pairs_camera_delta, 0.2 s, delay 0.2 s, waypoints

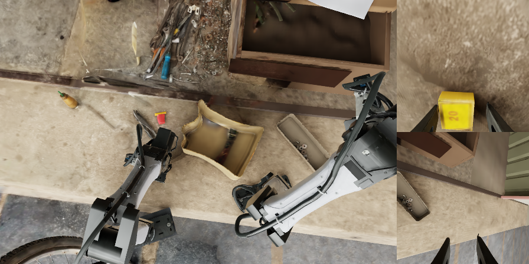R 406 -20 605, 56 -22 80, 77 -20 -60, 30. L -138 134 959, -9 25 96, 22 -94 27, 55. Camera 972, 0 -28 -96

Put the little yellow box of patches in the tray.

R: position x=+0 y=+0 z=+0 rotation rx=-0.7 ry=-0.3 rz=-0.3 grip=+1 | L: position x=+0 y=+8 z=+9 rotation rx=-1.2 ry=-0.2 rz=+0.3 grip=-31
